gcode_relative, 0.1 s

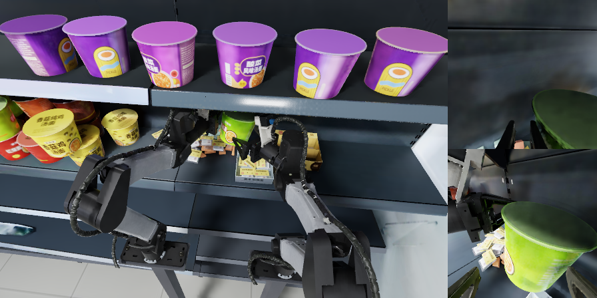R 298 -60 156, 72 70 -5, 69 -72 -5, 92. L 388 44 185, 89 -45 0, -45 -89 -1, 18. Camera -277 -49 657, 71 8 -70, 11 -99 0

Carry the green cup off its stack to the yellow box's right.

T1 G91 G1 X-2.8 Y-23.4 Z4.0 A-0.2 B-0.3 C-2.5 S93.0
T2 G91 G1 X0.4 Y-30.2 Z-2.2 A0.4 B0.7 C-2.9 S18.4
